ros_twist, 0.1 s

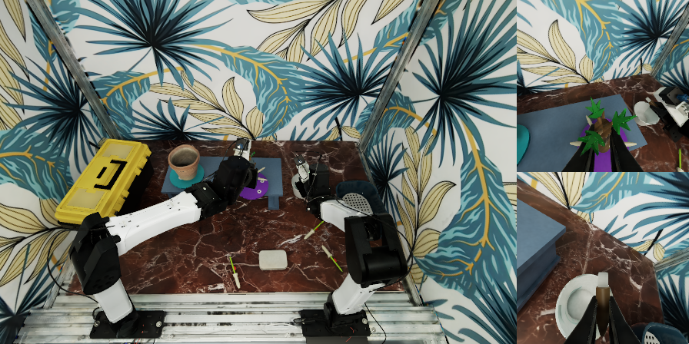R 471 -264 128, 87 0 -49, 24 -87 43, 15. L 410 -43 271, 89 -29 -34, -30 -95 4, 16. Camera -115 -56 882, 62 -2 -78, -1 -100 2

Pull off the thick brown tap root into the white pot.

right_twist: {linear: {x: 0.000, y: 0.000, z: 0.000}, angular: {x: 0.00, y: 0.00, z: 0.00}}
right_gripper: {position: 0.000}
left_twist: {linear: {x: -0.008, y: -0.021, z: -0.017}, angular: {x: 0.08, y: -0.01, z: 0.13}}
left_gripper: {position: 0.000}
